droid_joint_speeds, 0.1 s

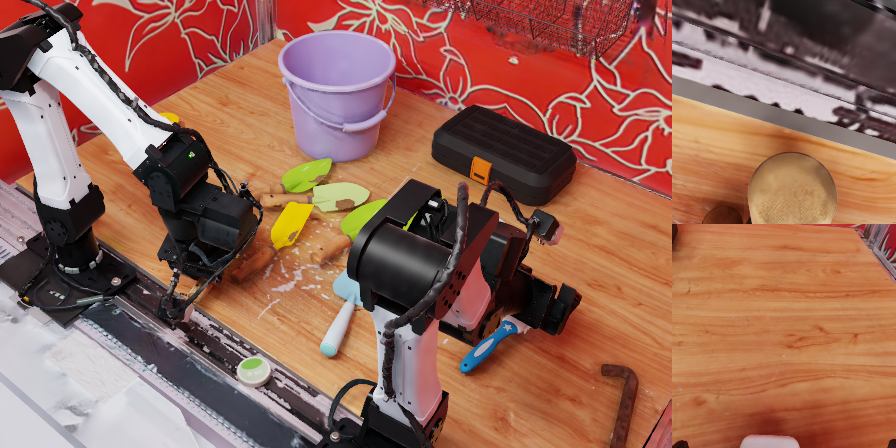R joints 5 83 17 39 16 -1, 351 -318 69, 88 -19 -44, -15 -98 13, 92. L joints -77 86 45 -51 -14 83, 89 103 26, 25 9 -97, -36 93 -1, 22. Camera -440 -563 856, 59 47 -66, 63 -78 1

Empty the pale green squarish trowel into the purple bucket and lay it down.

[0.00, 0.00, 0.00, 0.00, 0.00, 0.00, 0.00, 0.58, -0.03, 0.53, -0.44, -0.09, 0.23, 0.88]
